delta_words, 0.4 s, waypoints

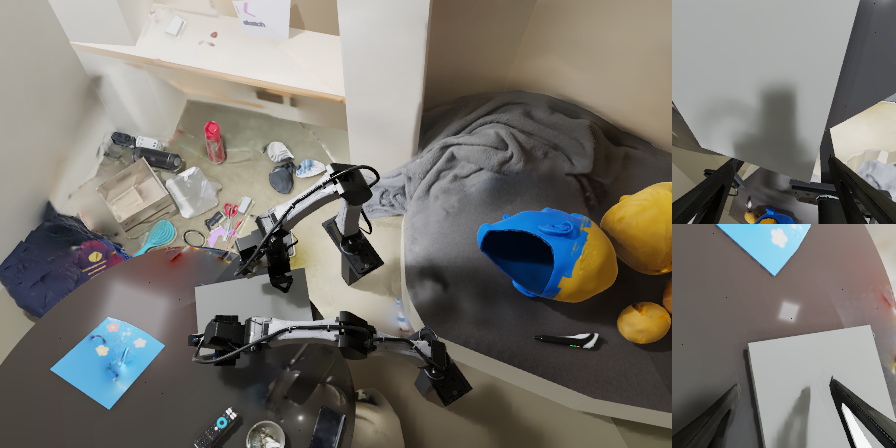R -336 1774 513, -55 80 23, -1 -28 96, 91. L -157 1769 704, 11 96 -27, -19 29 94, 92. Camera 1821, 0 90 44, 100 0 0

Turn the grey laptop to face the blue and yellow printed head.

R right 6 up 21 away 5 tipaway 2 ccw 3 tipright 2 open 1 L left 10 up 22 near 4 tipnear 1 ccw 3 tipleft 1
